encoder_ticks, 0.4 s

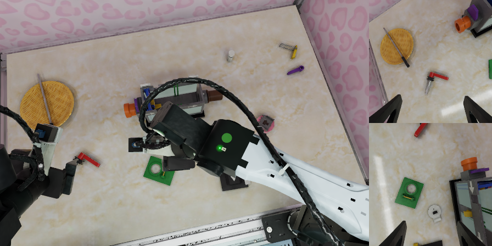R joints 49 98 85 -49 -6 -32, 270 24 181, 23 42 -88, 97 -18 16, 65. L joints -2 63 60 -52 6 25, 286 273 218, 55 -11 -83, -44 -88 -17, 79. Camera 156 3 767, 27 -6 -96, -21 -98 0
2604,3165,3015,1496,1981,1686,65,2021,2764,2734,1451,2113,2334,79

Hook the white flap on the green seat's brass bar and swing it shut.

2612,3377,3229,1229,2088,1586,63,2022,2764,2737,1450,2111,2334,78
